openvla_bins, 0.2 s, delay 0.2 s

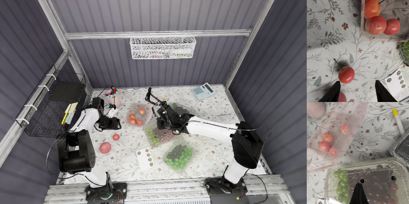R 44 115 856, -33 5 94, 94 -11 33, 0. L -228 154 871, 32 45 83, 94 -6 -33, 56. Camera 870, -1 -64 -77

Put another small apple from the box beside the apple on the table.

128 128 128 128 128 128 0 143 113 136 128 123 115 156
